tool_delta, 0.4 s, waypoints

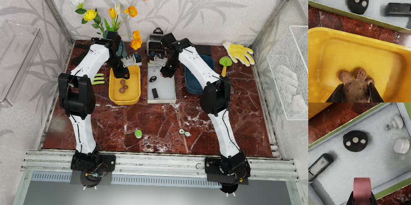R 63 795 570, -23 96 13, 47 -1 88, 17. L -135 773 552, 32 94 10, 30 0 -95, 31. Camera 891, 1 89 45, 100 -1 0

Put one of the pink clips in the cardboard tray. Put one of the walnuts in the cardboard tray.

R507493515502499492483 L499501504499500500469
